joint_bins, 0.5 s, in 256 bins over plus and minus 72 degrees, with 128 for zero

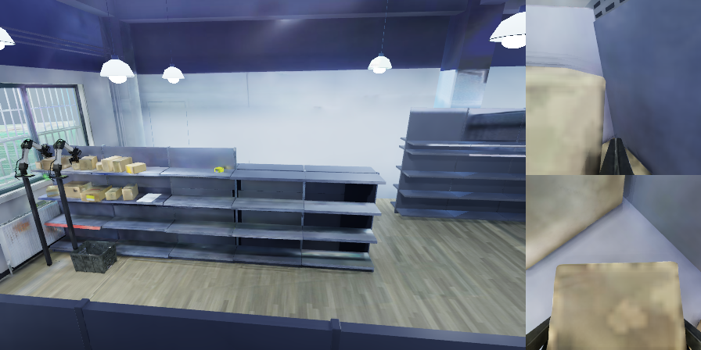R joints 7 112 72 -21 -24 -35, 445 -109 69, 40 46 -80, 75 -66 0, 94. L joints 10 119 87 -20 1 -74, 529 320 93, 61 8 -79, 79 -14 59, 0. Camera -2938 -3084 1066, 95 10 -30, 10 -99 0

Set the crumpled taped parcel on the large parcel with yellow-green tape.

128 128 128 128 128 128 255 128 128 127 129 127 128 1
